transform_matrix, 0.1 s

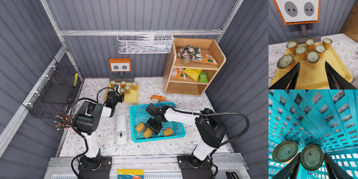R 187 -44 32, -13 31 -94, -61 -77 -17, 59. L 486 176 102, 92 -25 -31, -26 -97 0, 61. Camera -123 60 873, 63 0 -77, -2 -100 -1
right matrix: 0.783 -0.609 -0.127 0.187 -0.553 -0.775 0.306 -0.044 -0.285 -0.169 -0.944 0.032; gripper: 0.059
left matrix: 0.302 -0.262 0.917 0.486 -0.078 -0.965 -0.250 0.176 0.950 0.004 -0.312 0.102; gripper: 0.061

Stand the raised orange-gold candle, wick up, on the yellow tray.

right matrix: 0.783 -0.609 -0.127 0.187 -0.553 -0.775 0.306 -0.044 -0.285 -0.170 -0.943 0.032; gripper: 0.058
left matrix: 0.303 -0.262 0.916 0.486 -0.078 -0.965 -0.250 0.176 0.950 0.004 -0.313 0.102; gripper: 0.060
